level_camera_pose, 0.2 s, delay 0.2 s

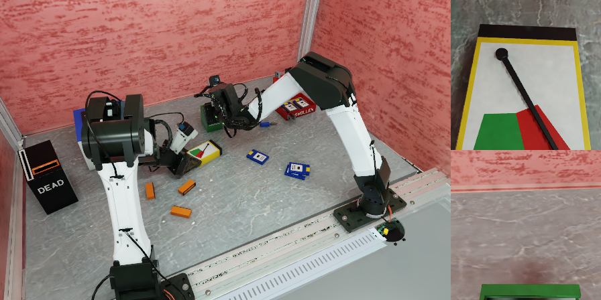R -52 612 903, -36 36 86, 92 0 38, 42. L -111 681 720, 65 55 52, 63 0 -78, 60. Camera 701, -1 67 74, 100 1 0
R487653476464536586592500538042 L472670430565555552563500422060

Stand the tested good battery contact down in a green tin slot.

R487652476464535587593501538035 L472670430565555552563500422051
